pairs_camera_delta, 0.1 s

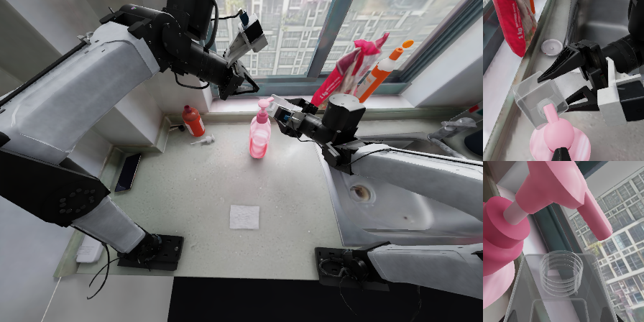R 136 -166 493, -55 -59 60, 38 -81 -45, 62. L 33 -188 385, 83 11 54, 17 88 -45, 0. Camera 519, -3 -45 -89

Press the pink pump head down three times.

R: position x=-6 y=+1 z=-11 rotation rx=+0.2 ry=+0.2 rz=+1.5 grip=-10 | L: position x=+23 y=+7 z=+27 rotation rx=-0.6 ry=-1.1 rz=-1.1
